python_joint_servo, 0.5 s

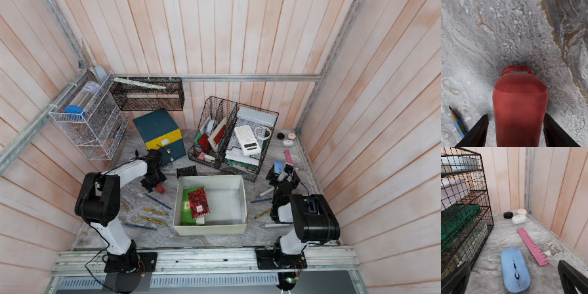R joints -2 90 11 73 19 4, 357 -371 122, 93 -35 -10, -35 -93 -5, 97. L joints -10 104 65 -44 -8 -55, 340 270 16, 13 11 -99, 71 -70 1, 61. Camera -120 -55 886, 63 -1 -77, -2 -100 0
right.servo_j([-0.030, 1.566, 0.195, 1.273, 0.327, 0.077])
right.gripper.move(0.097)
left.servo_j([-0.168, 1.823, 1.132, -0.764, -0.131, -0.968])
left.gripper.move(0.061)

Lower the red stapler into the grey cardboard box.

left.servo_j([-0.167, 1.825, 1.132, -0.762, -0.131, -0.968])
left.gripper.move(0.000)
